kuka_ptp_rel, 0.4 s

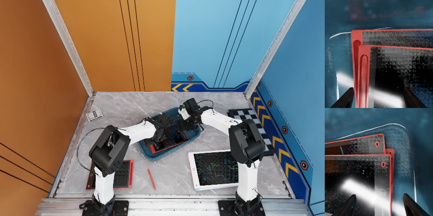R joints 27 117 86 -36 -10 10, 410 -67 51, 26 32 -91, 36 -91 -22, 71. L joints -37 111 74 -40 -16 -61, 344 102 31, 33 10 -94, 42 -91 5, 74. Camera -126 54 875, 64 0 -77, 0 -100 0

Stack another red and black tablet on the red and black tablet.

R: GRIP(70.4)
L: PTP_REL {A1 -0.93, A2 1.57, A3 2.34, A4 -0.13, A5 -0.16, A6 -0.89}
L: GRIP(72.9)
